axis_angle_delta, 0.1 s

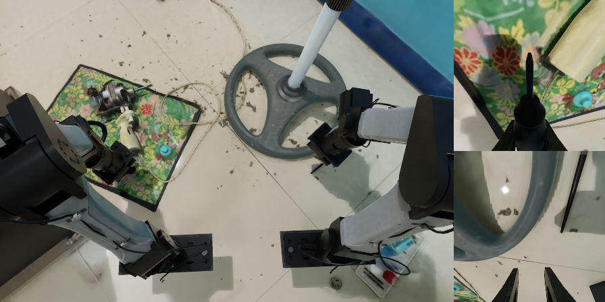R 250 -210 115, 7 14 -99, -75 -64 -14, 29. L 231 324 74, 7 -10 -99, 78 -61 12, 28. Camera 52 53 846, 27 -2 -96, -4 -100 1

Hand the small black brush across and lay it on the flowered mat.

right position: -1.0 -4.6 -2.0; rotation: -0.77 0.52 -0.36 8.3; gripper: 3.0
left position: -0.3 3.0 -1.8; rotation: 0.53 0.59 0.61 8.1; gripper: 2.1
